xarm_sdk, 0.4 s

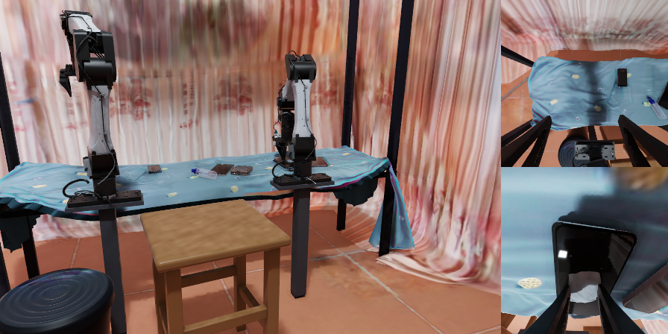R 280 -389 30, -3 1 -100, 9 -100 -1, 38. L 276 372 316, 49 2 -87, 1 -100 -2, 95. Camera -1072 228 367, 92 -31 -25, -32 -95 0
right.set_servo_cartesian([279.9, -388.8, 29.6, -179.5, 1.9, 5.3])
right.set_gripper_position(342)
left.set_servo_cartesian([275.6, 372.4, 316.2, -178.8, -29.1, 0.2])
left.set_gripper_position(850)

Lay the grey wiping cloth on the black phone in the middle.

right.set_servo_cartesian([279.8, -389.2, 29.4, -179.6, 1.9, 5.9])
right.set_gripper_position(318)
left.set_servo_cartesian([275.5, 372.4, 316.2, -178.9, -29.1, 0.3])
